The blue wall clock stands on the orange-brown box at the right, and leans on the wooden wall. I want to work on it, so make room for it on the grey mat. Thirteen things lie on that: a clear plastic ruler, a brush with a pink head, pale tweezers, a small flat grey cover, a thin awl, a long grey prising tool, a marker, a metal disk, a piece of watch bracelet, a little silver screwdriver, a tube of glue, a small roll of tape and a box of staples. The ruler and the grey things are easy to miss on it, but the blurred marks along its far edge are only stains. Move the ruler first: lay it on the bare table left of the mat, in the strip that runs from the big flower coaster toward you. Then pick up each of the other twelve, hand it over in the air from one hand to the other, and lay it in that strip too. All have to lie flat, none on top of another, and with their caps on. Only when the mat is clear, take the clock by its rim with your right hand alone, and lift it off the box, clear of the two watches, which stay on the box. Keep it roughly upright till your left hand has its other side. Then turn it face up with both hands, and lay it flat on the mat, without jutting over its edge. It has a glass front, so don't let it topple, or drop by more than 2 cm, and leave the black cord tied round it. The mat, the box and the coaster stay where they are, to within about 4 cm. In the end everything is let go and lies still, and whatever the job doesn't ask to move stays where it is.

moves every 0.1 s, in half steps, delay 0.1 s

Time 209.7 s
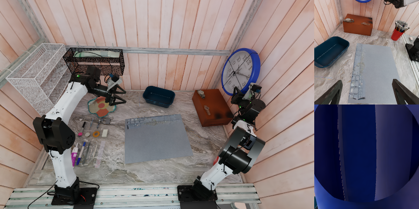C551 R621634391505489599599514497033 L463642375590542507515485402080

R503520503 L513500506505508491500
R503518503 L511504505502506492500
R503518503 L509506507
R503518503 L505504504
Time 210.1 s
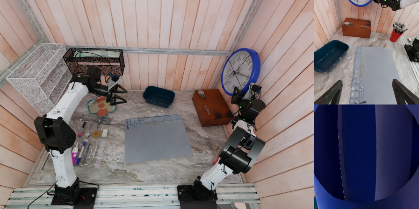C551 R622634391505489599599514497033 L465642376592539505512486402080

R503518503
R502514501
R500508500
R501504498
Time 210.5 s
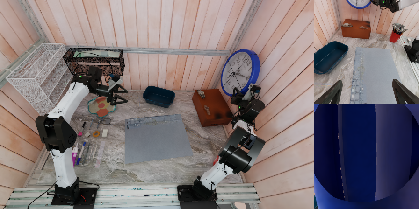C551 R622636392505490599599515496033 L465642376592538505511486402080

hold
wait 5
R490498499
R480498498
R459496497498492499490
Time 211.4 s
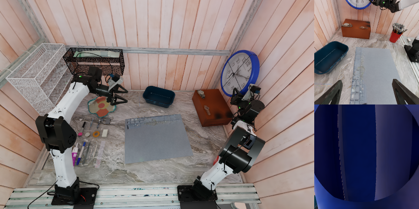C551 R622638391506491599599516496033 L465642376592538505511486402080

R439486495501482498490
R418472487501472496490 L500502500
R400464480501462496490
R412462481501466496490
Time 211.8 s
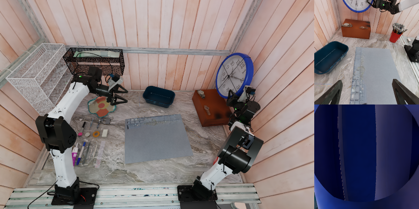C551 R614640391498494600598518503033 L465642376592538505511486402080

R409468478501466498490 L502502501
R406480473498466499490
R399490469496466501490
R393490467496464501490
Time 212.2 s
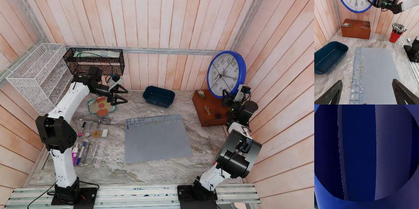C551 R599638388481494598597517520033 L465642376592538505511486402080

R391488465496464501490
R394490463496466501490 L499502502
R420492469498474501490
R420498469496474501490 L502502501
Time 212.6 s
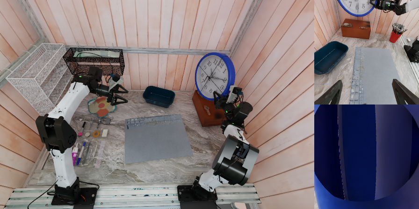C551 R585637384467494594593517534033 L465642376592538505511486402080

R418502466496474501490
R405504460495470503490
R421498465496474501490
R423500465498474501490
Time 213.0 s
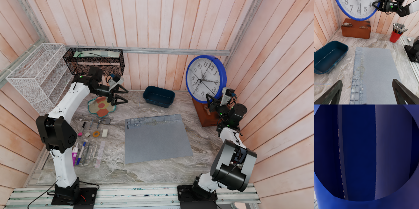C551 R575639380457495590588519543033 L465642376592539505511486402080

R421504463496474501490
R410512460495470503490 L501500498
R425506464496474501490
R427506465498474499490
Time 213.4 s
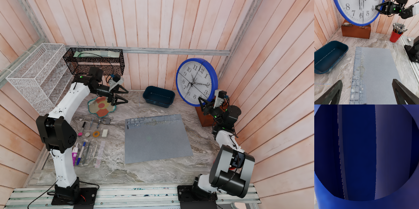C551 R562641375446497584582521554033 L465643376592539505511486402080

R424510462498474499490 L502496499
R412516458496470501490 L502494499
R427510463498474499490 L501496498
R431508464500474500490 L501496498
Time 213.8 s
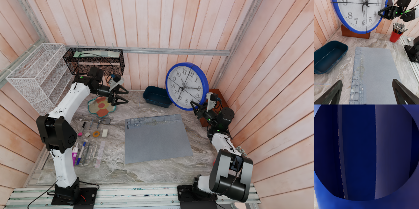C551 R552645371437498577575523562033 L466643376592539505511486402080

R429514463500474500490 L500496500
R418522460500472500490 L500496500
R433514466500476500490 L500496500
R435514467502474499490 L498496499
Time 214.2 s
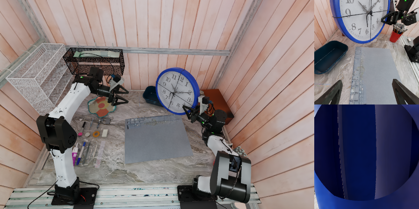C551 R540650367427500569567525570033 L466643376592539505511486402080

R434518469502474499490 L499496498
R426530466502470501490 L501496498
R428542469498466501490 L498496499
R438546476496466501490 L498496499
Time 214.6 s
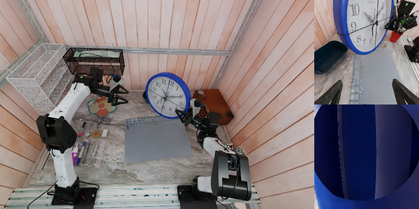C551 R531654363420499560558525578033 L466643376592539505511486402080

R448536479498468501490
R464520481500476500490
R468516482502476501490
R471516484500476500490
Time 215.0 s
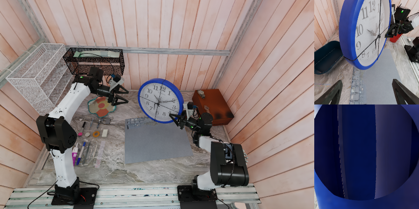C551 R524659361413499549547526584033 L466643376592539505511486402080

R471520485498474501490
R475518487498476501490
R478508490500478500490
R479504492500478500490
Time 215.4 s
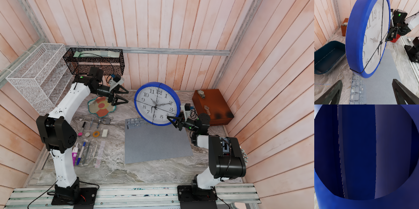C551 R521663360409500542540529587033 L466643376592539505511486402080

R479502494502476501490
R481504495500476500490
R483504493500480500490
R488500492500484500490
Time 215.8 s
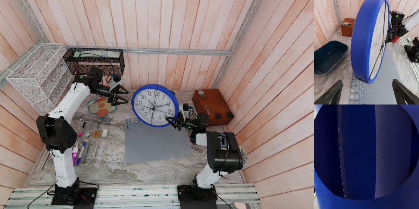C551 R519665360406499535533529590033 L466643376592539505511485402080

R491496495500488500490
R492496498498490499490
R494496498498492499490
R494498498498494499490
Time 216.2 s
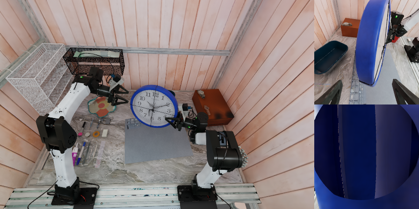C551 R519664359405498532530527591033 L466643376592539505511486402080

R496502499496496501490
R496504499494496500490
R498504501
hold
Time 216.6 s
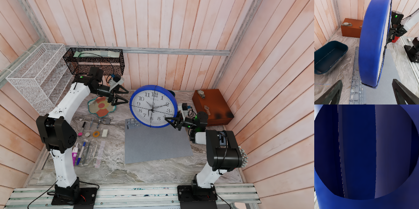C551 R518664359405499530528528592033 L466643376592539505511486402080

hold
hold
hold
hold
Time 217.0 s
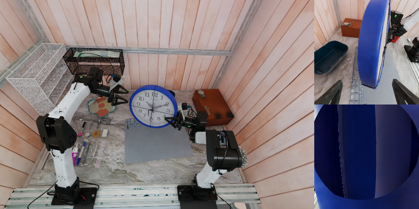C551 R518664359405499530528529591033 L466643376592539505511486402080

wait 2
L514502496501500502500
L527506491
L546512490501496502500
L557522491
L545526502499494504500
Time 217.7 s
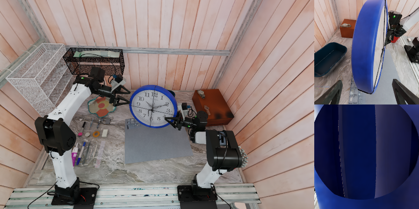C551 R518664359405499530528529591033 L471642372592539505510487401080

L537526515501492502500
L530528519499492502500
L529528516499492504500
L530524513
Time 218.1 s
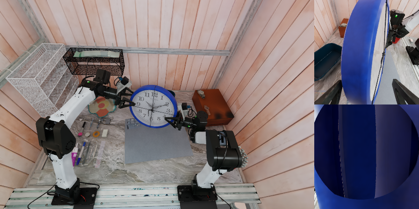C551 R518664359405499530528529591033 L477644373591540507512488401080

L524524511
L518526509
L518526511498494501500
L518528509498494501500
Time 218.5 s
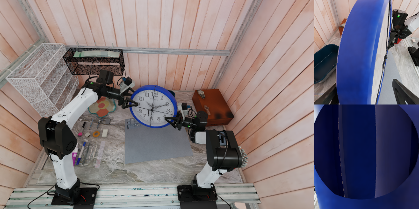C551 R518664359405499530528529591033 L479645374591541508513489402080

L521526508
L517520507
L510514507
L507514506
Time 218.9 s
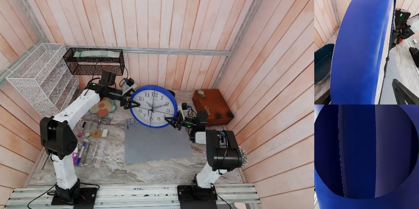C551 R518664359405499530528529591033 L481646374591541508514488402080

L505516505
L503516505
L503516505
L503514503
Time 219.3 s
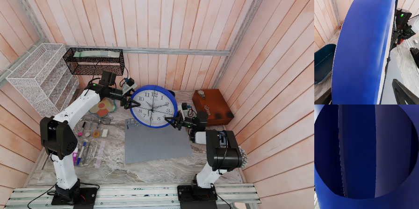C551 R518664359405499530528529591033 L481647374591541509515488402080

L503508503
L504506501
L502502501
hold
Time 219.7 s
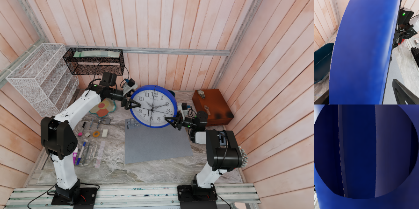C551 R518664359405499530528529591033 L482648375591541509516488402080

hold
hold
L500502500499500502460
L500502500499500502460
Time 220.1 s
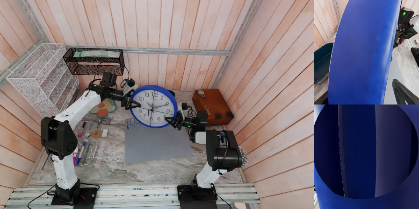C551 R518664359404499529528529592033 L482648374591540508514487402056

L500500500499500502475
L499504510503496505487
R498500506 L500504515505494505489
R498498506 L501504519507492506490
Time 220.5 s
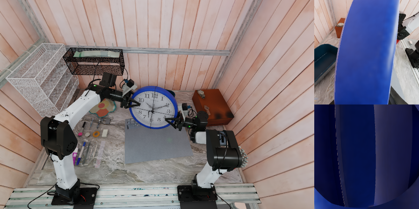C551 R519664358404499527526529592033 L482647372592539504511484402047

R498498508502506501490 L500504521507492506490
R498498508502506501490 L500504521507492506490
R498498508500506500490 L502506521507492506490
R498498508500506500490 L502506523506490508490
